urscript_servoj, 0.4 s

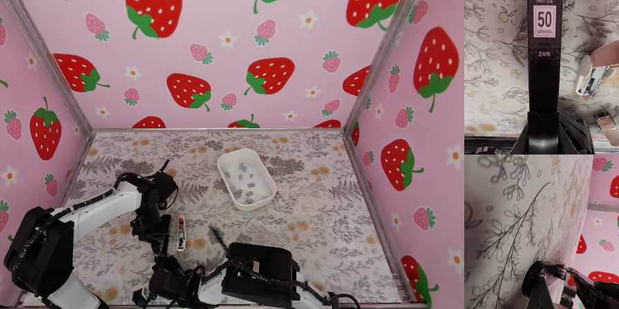R joints 81 124 57 31 35 -67, 170 163 17, 67 56 -49, 38 31 87, 0. L joints -30 96 65 -67 4 -30, 212 170 75, -16 1 -99, 1 -100 -1, 26. Camera -121 -59 885, 64 0 -77, -1 -100 0
servoj([1.4202, 2.1667, 1.0015, 0.5381, 0.6108, -1.1724]) # right
rq_move(255) # right
servoj([-0.5276, 1.6756, 1.1291, -1.1681, 0.0664, -0.5240]) # left
rq_move(185) # left

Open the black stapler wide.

servoj([1.4197, 2.1699, 0.9925, 0.4988, 0.6040, -1.1622]) # right
servoj([-0.4992, 1.7598, 1.2388, -1.2689, 0.1037, -0.4806]) # left
rq_move(236) # left
